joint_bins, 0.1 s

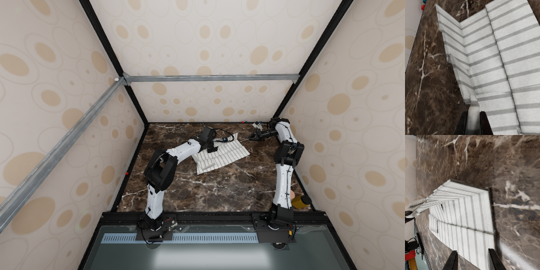R joints -14 154 146 -90 -53 -27, 502 -298 86, 12 79 -60, 20 -61 -77, 31. L joints -35 117 87 -18 11 46, 424 -36 110, 42 -54 -73, -90 -20 -38, 12. Camera -57 63 797, 64 0 -77, -1 -100 0

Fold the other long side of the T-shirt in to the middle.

128 128 128 128 128 128 85 124 127 116 144 122 130 0
